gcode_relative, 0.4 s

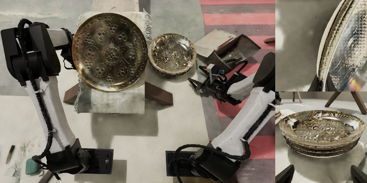R 411 -284 51, 66 73 -16, 74 -67 1, 94. L 374 225 55, -25 -50 -83, -46 -69 56, 9. Camera 58 1 699, 36 2 -93, 2 -100 -1

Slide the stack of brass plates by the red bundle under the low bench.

T2 G91 G1 X1.4 Y0.1 Z-0.6 A0.2 B-0.3 C-0.1 S0.0
